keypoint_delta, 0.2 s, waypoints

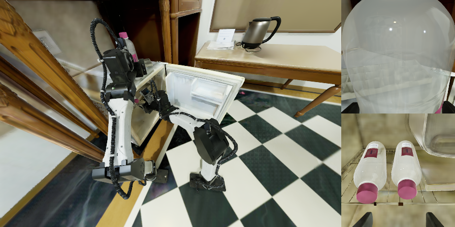R -211 409 468, -88 13 46, 46 -1 89, 55. L -198 177 502, -11 -1 99, 99 0 11, 86. Camera 722, -4 75 66, 100 6 0

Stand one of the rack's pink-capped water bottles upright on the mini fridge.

R484507515502511505512515510 L504510478507524501492519499
